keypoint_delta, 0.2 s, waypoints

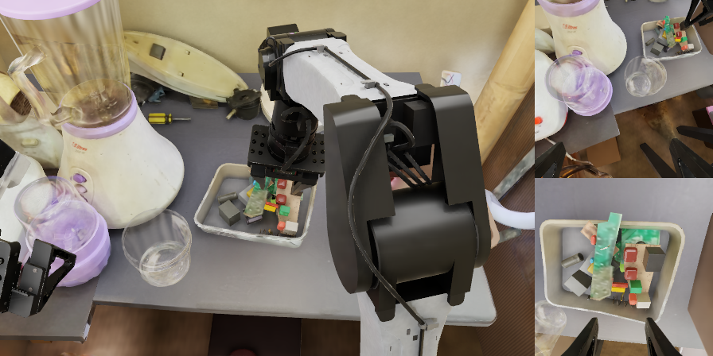R 18 566 436, -12 99 7, 99 12 -9, 44. L -254 450 259, 23 76 60, 94 -2 -33, 94. Camera 665, 0 78 62, 100 0 0

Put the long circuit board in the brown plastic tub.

R486507501490497495498502485 L500500500504500499496500502
